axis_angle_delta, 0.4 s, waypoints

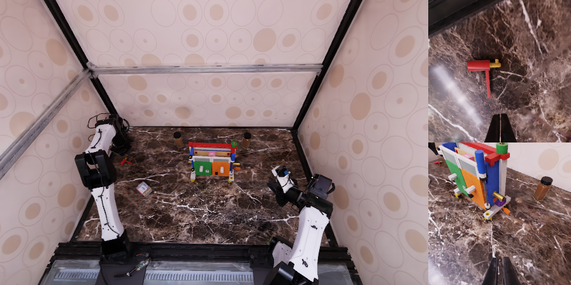R 233 -289 200, 68 54 -50, 62 -78 0, 5. L 470 426 82, 10 7 -99, 91 -41 6, 4. Camera -121 -72 885, 64 2 -77, 2 -100 -1

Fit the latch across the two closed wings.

right gripper: 0.3
left position: -1.5 0.0 -0.6; rotation: -0.41 0.89 0.19 4.7; gripper: 0.3
